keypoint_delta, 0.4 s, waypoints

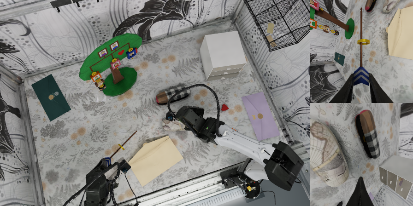R 154 1021 260, -7 82 57, 14 -56 81, 0. L -182 921 35, -2 71 70, 59 58 -57, 31. Camera 1112, 0 96 28, 100 0 0

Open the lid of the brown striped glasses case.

R515496513480489513466486509 L500500500482482518519518482
